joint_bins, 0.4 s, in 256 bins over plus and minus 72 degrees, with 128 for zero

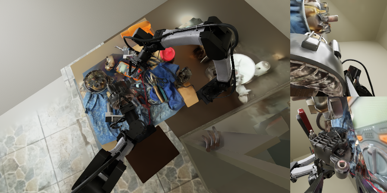R joints 30 125 87 -24 -64 44, 331 -30 96, -27 88 -38, -10 -42 -90, 52. L joints -71 110 33 73 -62 -89, 261 88 125, 99 -16 -2, 1 -7 100, 23. Camera 83 76 780, 16 -12 -98, -60 -80 0

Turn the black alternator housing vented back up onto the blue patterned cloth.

130 129 127 134 129 132 143 128 127 129 125 127 127 0
